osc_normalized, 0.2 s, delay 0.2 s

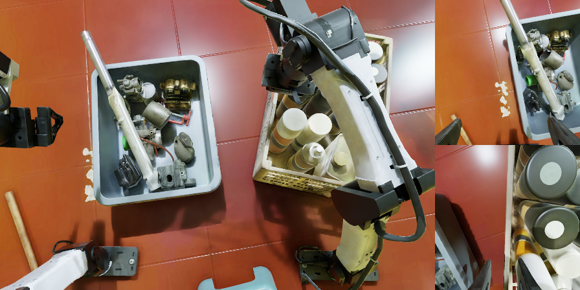R 397 -131 234, 23 1 -97, -16 -99 -5, 28. L 279 350 311, 47 -1 -88, -3 -100 0, 92. Camera 103 0 799, 26 1 -96, 2 -100 0

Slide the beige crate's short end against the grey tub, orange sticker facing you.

[-0.026, -0.011, -0.135, -0.033, 0.064, -0.006, 0.40, 0.000, 0.000, 0.000, 0.000, 0.000, 0.000, -1.00]
